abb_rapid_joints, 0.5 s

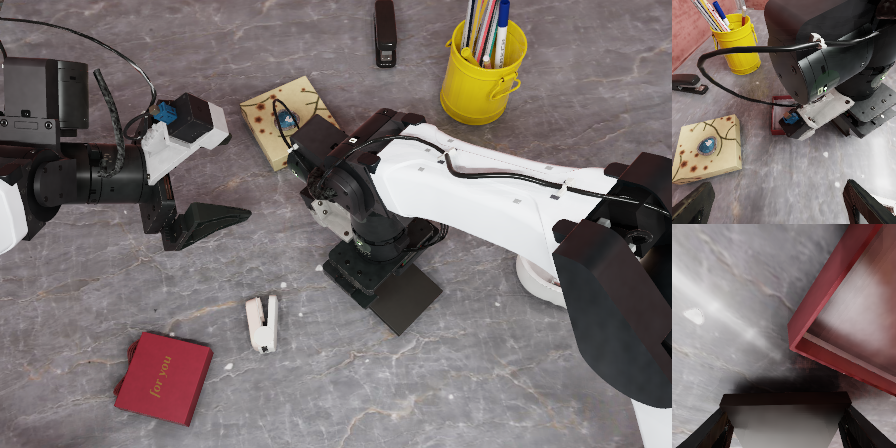R joints 46 123 92 -64 0 0, 270 -29 17, -4 -7 -100, 72 -70 2, 75. L joints -4 86 53 -20 52 52, 329 138 149, 28 -82 -50, -96 -28 -8, 93. Camera -7 10 710, 45 2 -90, 1 -100 -2
T_ROB_R: MoveAbsJ [45.7,123.2,92.4,-63.8,0.5,0.3], vmax, fine, tool0;
T_ROB_R: g_MoveTo 75.1;
T_ROB_L: MoveAbsJ [-4.2,85.9,52.7,-20.2,52.2,52.3], vmax, fine, tool0;
T_ROB_L: g_MoveTo 93.1;

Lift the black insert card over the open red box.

T_ROB_R: MoveAbsJ [46.0,106.9,74.3,-50.4,-0.2,0.5], vmax, fine, tool0;
T_ROB_R: g_MoveTo 93.6;
T_ROB_L: g_MoveTo 93.5;
